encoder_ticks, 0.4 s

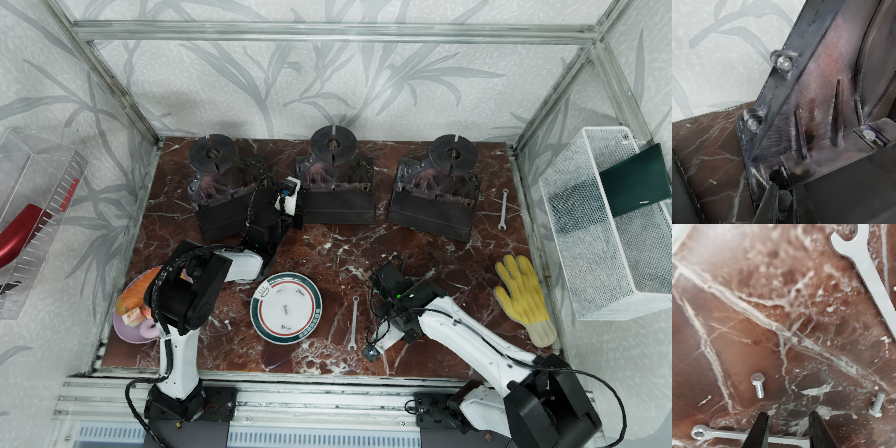R joints 37 83 47 -50 -1 -101, 186 -159 52, 3 5 -100, 67 74 6, 26. L joints -23 126 59 55 -5 4, 517 89 84, 91 -33 -23, -36 -93 -7, 10. Camera 28 -32 927, 43 2 -90, 3 -100 -1
2472,2994,2582,1475,2037,902,26,1784,3487,2724,2669,1994,2093,10

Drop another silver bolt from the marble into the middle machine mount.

2477,2985,2579,1420,2047,896,26,1790,3487,2743,2713,2008,2099,0
